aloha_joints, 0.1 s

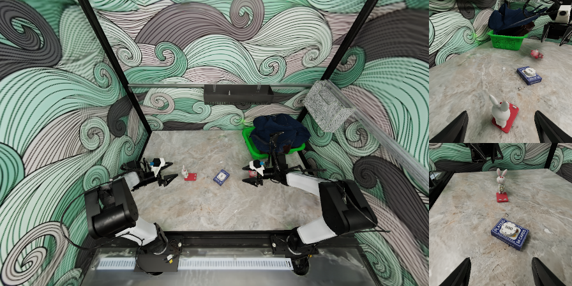R joints 8 94 41 2 -65 -48, 297 -104 124, 13 94 -32, 99 -13 0, 67. L joints 27 94 45 -26 77 75, 316 280 140, 50 -84 -20, -86 -51 0, 74. Camera -58 59 799, 65 0 -76, 0 -100 0
[0.480, 1.632, 0.781, -0.460, 1.341, 1.302, 0.78, 0.142, 1.634, 0.720, 0.032, -1.139, -0.833, 0.70]

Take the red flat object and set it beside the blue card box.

done
